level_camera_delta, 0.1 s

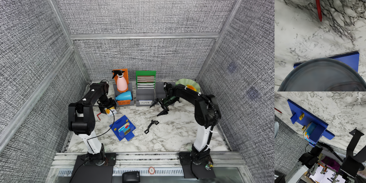R 118 719 443, -76 59 -29, 63 52 -58, 78. L -214 741 461, 17 98 -6, 87 -12 48, 73. Camera 856, -1 75 66, 100 2 0

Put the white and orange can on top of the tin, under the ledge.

R500500500500500500501 L536484458470488491458
